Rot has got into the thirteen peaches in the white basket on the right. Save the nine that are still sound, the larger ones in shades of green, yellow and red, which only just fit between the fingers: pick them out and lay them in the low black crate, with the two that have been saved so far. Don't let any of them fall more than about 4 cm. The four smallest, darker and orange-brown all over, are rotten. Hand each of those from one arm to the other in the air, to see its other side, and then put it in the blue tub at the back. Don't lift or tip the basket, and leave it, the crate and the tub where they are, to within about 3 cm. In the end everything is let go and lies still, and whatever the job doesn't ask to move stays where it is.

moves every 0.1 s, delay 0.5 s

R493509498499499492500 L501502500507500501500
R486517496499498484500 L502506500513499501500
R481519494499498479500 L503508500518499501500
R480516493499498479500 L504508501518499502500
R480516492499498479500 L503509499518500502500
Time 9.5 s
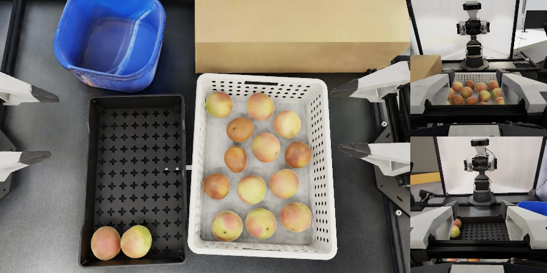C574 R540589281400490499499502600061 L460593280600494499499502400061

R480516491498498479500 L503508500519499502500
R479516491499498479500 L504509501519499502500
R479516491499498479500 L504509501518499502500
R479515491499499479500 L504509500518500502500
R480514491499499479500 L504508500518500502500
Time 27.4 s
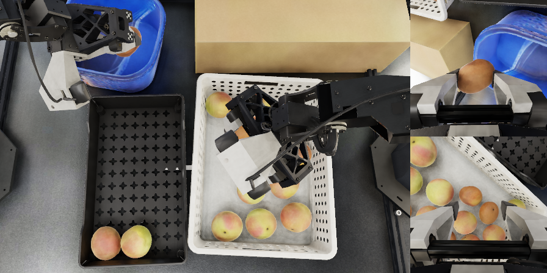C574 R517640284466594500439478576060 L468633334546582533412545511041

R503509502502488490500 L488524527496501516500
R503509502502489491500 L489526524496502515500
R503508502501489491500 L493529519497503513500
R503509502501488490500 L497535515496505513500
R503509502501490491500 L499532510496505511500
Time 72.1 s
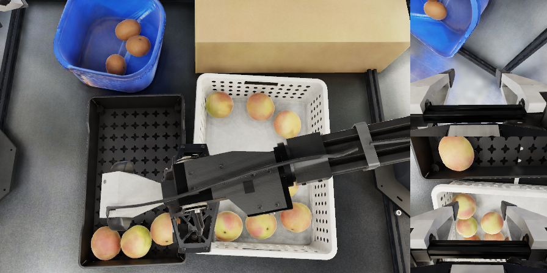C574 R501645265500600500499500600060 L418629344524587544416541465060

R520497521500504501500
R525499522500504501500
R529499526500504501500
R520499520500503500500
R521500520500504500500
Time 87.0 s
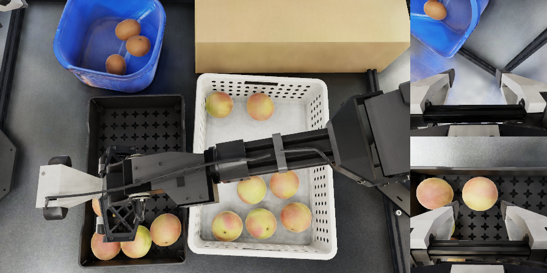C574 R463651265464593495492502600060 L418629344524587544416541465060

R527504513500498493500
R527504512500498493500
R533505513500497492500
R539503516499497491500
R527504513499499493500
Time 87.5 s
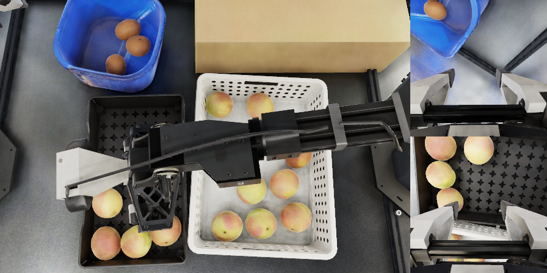C574 R480642270477597494486502599060 L418629344524587544416541465060

R528505513499499493500
R533506513499498491500
R539505515499498490500
R527506513499499492500
R528506512499499493500
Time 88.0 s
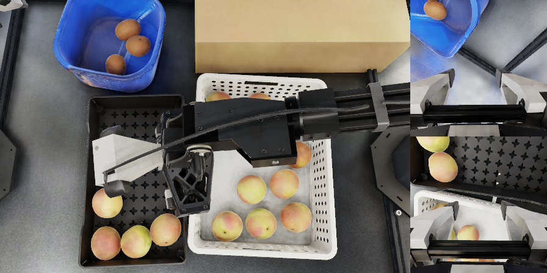C574 R493640274485599493483504598060 L418629344524587544416541465060

R534507512498499491500
R540506516498499490500
R527507512499499492500
R528507511498500492500
R533507511497499491500
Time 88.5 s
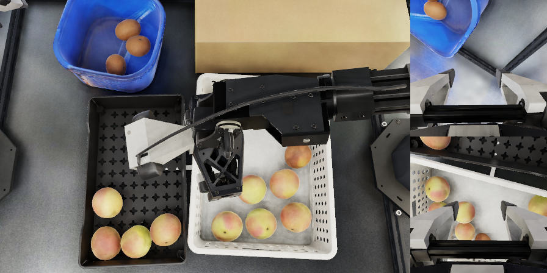C574 R505640279493599492480506598060 L418629344524587544416541465060

R540507515497499489500
R528507512498500492500
R529508511498501492500
R534508511497501491500
R540507514496501489500
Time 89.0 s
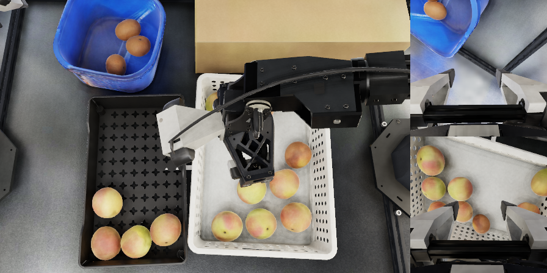C574 R519639283502600490479510597060 L418629344524587544416541465060

R528508511496501491500
R526517507496500492500
R527524504496500492500
R527526503496500492500
R523523504497500492500
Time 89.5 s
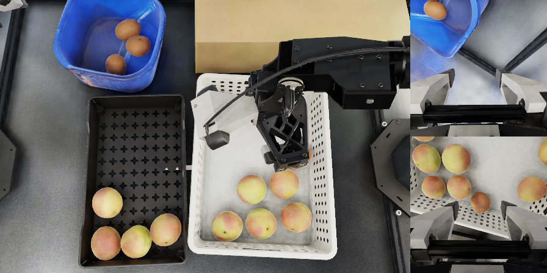C574 R533638289510599488481514597060 L418629344524587544416541465060

R516523502498500494500
R510523499498499495500
R507521499498499496500
R506519498498499496500
R507520498498500495500
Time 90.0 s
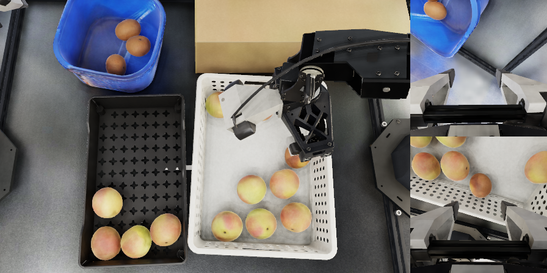C574 R544643291516597485482518597060 L418629344524587544416541465060

R507519498498499495500
R506519498498499495500
R506519498498499494500
R506518498498500494500
R506515498498499494500
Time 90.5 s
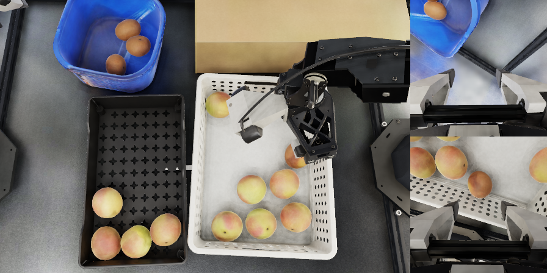C574 R546647291516598485481518597060 L418629344524587544416541465060

R505513498498500494500
R505512498498499494500
R505512498498499495500
R505512498498500494500
R504509499498500496500
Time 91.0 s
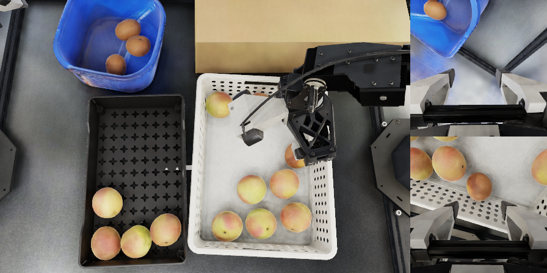C574 R546650291515598485481518597060 L418629344524587544416541465060

R503505500
R501502500
hold
hold
hold
hold
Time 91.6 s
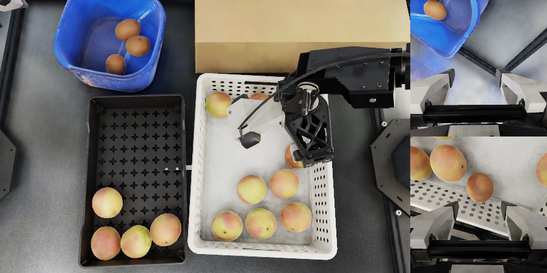C574 R547653290519597483481520596060 L418629344524587544416541465060

R502511499
R505522497501501500500
R506529495
R507531494501501500500
R506528494
R505524494501499499500
R504517495501499500494
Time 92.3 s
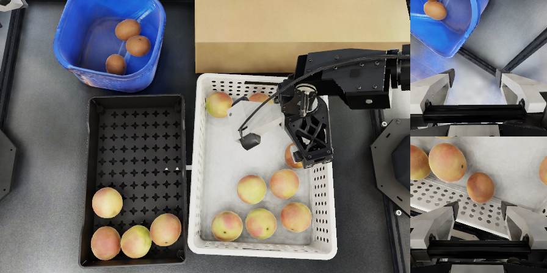C574 R549656290520596483482521596060 L418629344524587544416541465060

R504513496501498500494
R502506497501499500488
R500503498500500500488
R500501498500499500488
R500501498500500500488
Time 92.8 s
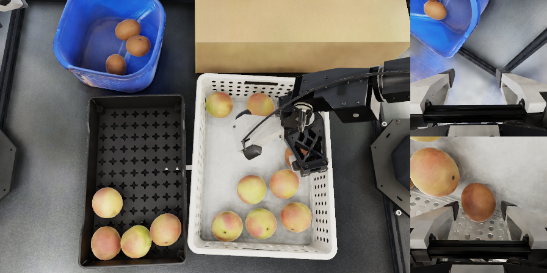C574 R551668288521596483483520596059 L418629344524587544416541465060

R499500499501500500488
R499500499500500500488
R497492500500500500488 L510499491502503497500
R493483502500501500488 L520498481504507495500
R489472504500501501494 L529497472506510492500
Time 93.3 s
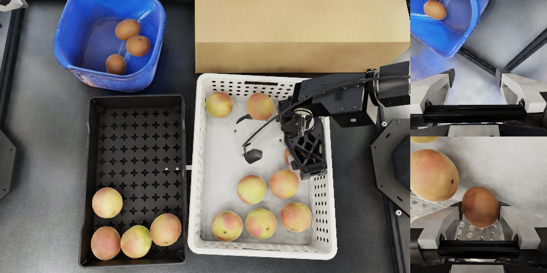C574 R551669288521596483482520596044 L418629344524587544416541465060

R485464507501502502494 L533497468506512491500
R485462508501502503494 L531498470505512491500
R486464508502504506504 L531498470504512491500
R486466508504505510500 L531498470503512490500
R486470507504505512500 L530498471503512491500
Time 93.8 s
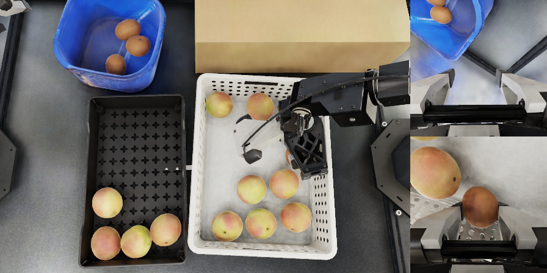C574 R551666288523596483483521596041 L423629339531583545417547471060

R483471505504504514500 L529498471502512491500
R480472504505504516500 L531498469501512490500
R478473503505504516500 L529498471501511490500
R476476500504503516500 L529498470500511490500
R473477497504502517500 L530498469500512489500
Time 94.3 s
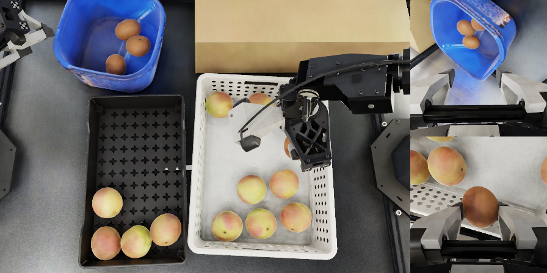C574 R547653290516598485485518597041 L437627326550575544421560489060

R472478496504502517500 L529498470500512490500
R471480495504502517500 L530499469498511490500
R469482494503502517500 L530500469497510490500
R468482494503502518500 L531499467497510489500
R469482494503502518500 L531499467496510489500
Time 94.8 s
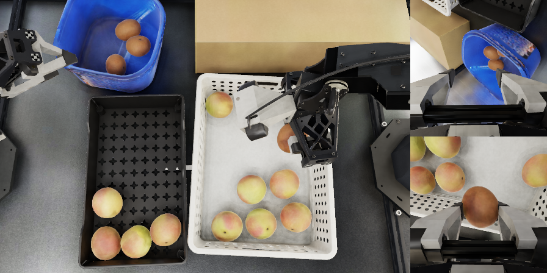C574 R539644290494599491487509599041 L450625313570564533432573504060

R470482494502502517500 L531498466496510489500
R471483493501502517500 L531499467495510489500
R480487495501502512500 L521499476497507493500
R481488495501502512500 L521499476496506493500
R478487494501502513500 L525498474495506491500
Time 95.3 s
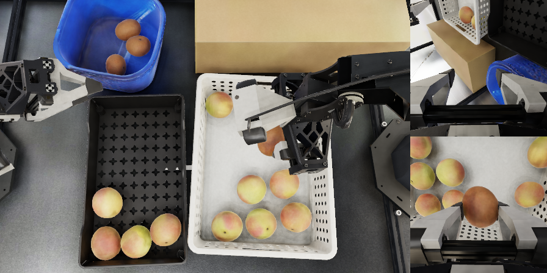C574 R529640287474597495489502599041 L462624301582553521444582509060

R475486493500502515500 L531495468494507489500
R481487496500502512500 L522494475496506492500
R482489496500502512500 L526494480495504491500
R481488495500502513500 L531494483495503490500
R480488494500502513500 L533495482495503490500
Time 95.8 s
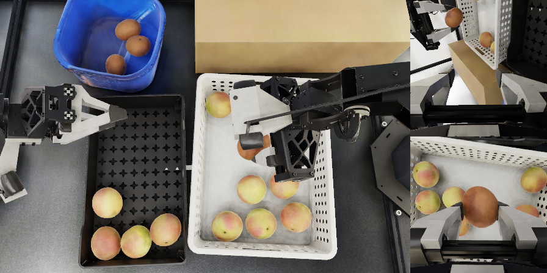C574 R520636285458591497491499600041 L473624290589544509455589509060

R481488494500502511500 L529494483495503491500
R488491497500501507500 L519493488496502493500
R488493497500501507500 L516493492497502494500
R487493497499501508500 L516494494498501495500
R486493496499501508500 L516494495499501496500
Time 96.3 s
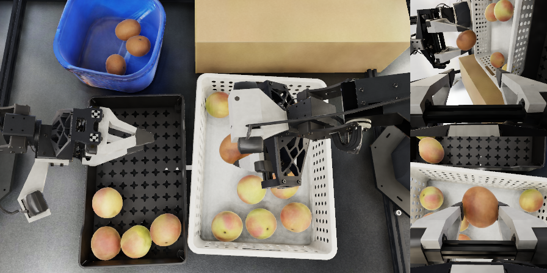C574 R513633282443582498494498600041 L484625282594535502465594505060

R487493497499501507500 L514494496499501496500
R489494497499501506500 L512494494498501496500
R490494497499501506500 L512494494498501496500
R490494497499501506500 L511493495498501496500
R491495498499501506500 L511493495498501496500
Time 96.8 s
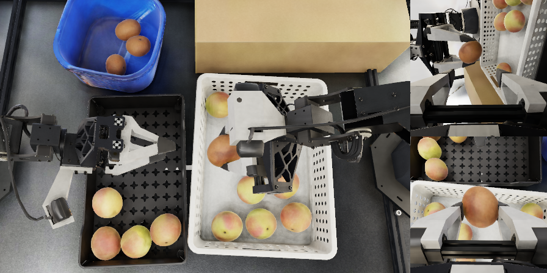C574 R508631281435576499496498600041 L491626280595530500470595502060

R492494498499500505500 L509492494499501497500
R494495498500500503500 L506491495499501497500
R496496499 L504492495500501497500
R496496499 L503491494500502497500
R497495499 L503491495500502497500
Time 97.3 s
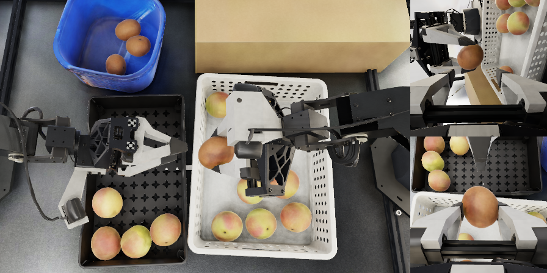C574 R505629280430572499497499600041 L495627280596529499471596500060

R497495499 L503491495499501497500
R497496500 L502492496
R497496499 L501495497
R497496500 L500496498
R497496500 L500496500
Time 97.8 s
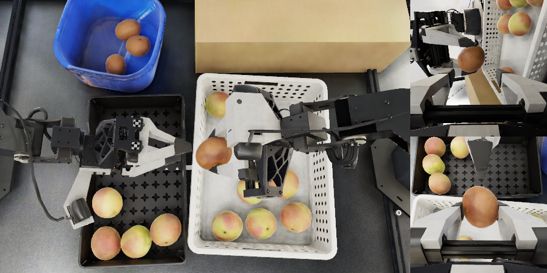C574 R504630280429571499497499600041 L496627280596528499472596501060

R498497500 L500497500
hold
hold
hold
hold
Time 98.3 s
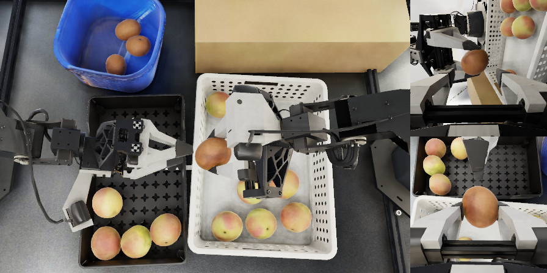C574 R504629280429570499497499600041 L497626279596526498474596500060

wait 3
L509503501
L518506502
L522509502
L522510502
L519508503
L516507503
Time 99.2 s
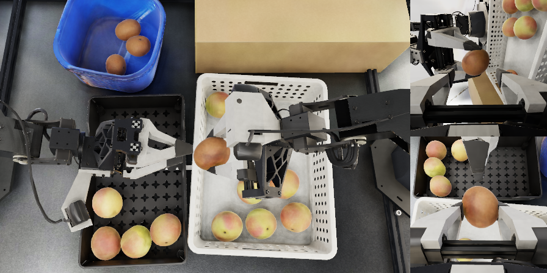C574 R503628280428570499497499600041 L497625279597525498475597500060

L512506503
L508505503
L505504503500499500494
L502503503500499500494
L501504503501499501488
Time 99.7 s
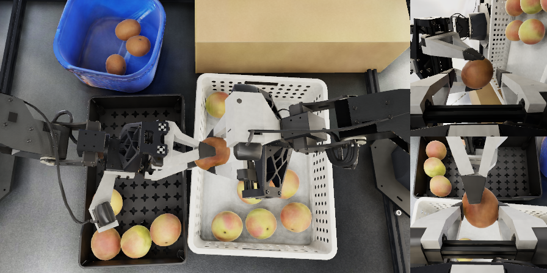C574 R503628280428570499497499600041 L506627278597525498475597500060

L501504503501499501488
L500504503500499501488
L500501502500500500488
L501501502500500500488
L501500501500500500488
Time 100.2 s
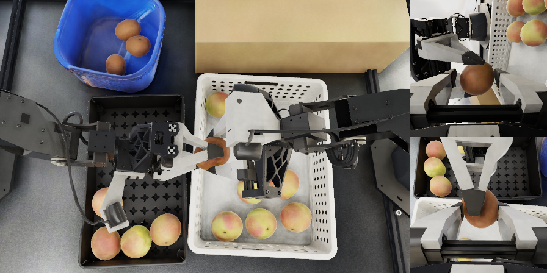C574 R503628280428570499497499600041 L508627278597525498475597500051

L500501502500500500488
L500501502500500500494
L500500501500499500494
R499500501500500501520 L500500501500499500494
R500500500499500500520 L500501501500500500504
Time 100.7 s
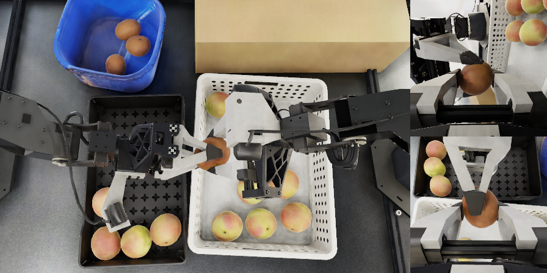C574 R503628280429570499497499600041 L508628278597526498474597500041

R500501500500500500514
R501501501
hold
hold
hold
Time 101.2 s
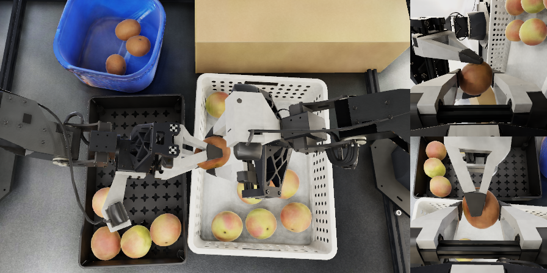C574 R503628279428569498497500600058 L508629279597526498474597500041

R509500502 L485500501500499501500
R517501503 L472499505501499502500
R522501506500502500500 L463498513505498508500
R524503510 L461501520509498514500
R517503509500502500500 L472503517507498512500
R513505512503500498500 L476505522507497513500
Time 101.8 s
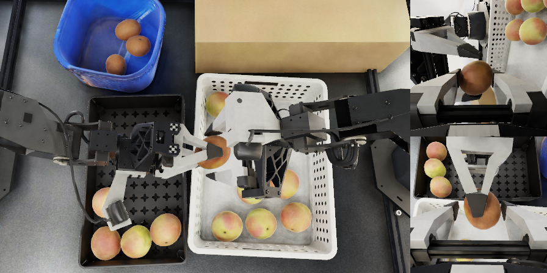C574 R503628280428569499497499600060 L508629279597526499474597500041

R511506511507497497500 L475507527508497516500
R509505509506497497500 L479507523506497513500
R509506511507496496500 L479506525506497514500
R509507513508495496500 L479504527507497516500
R508507512506496497500 L484502524505497512500
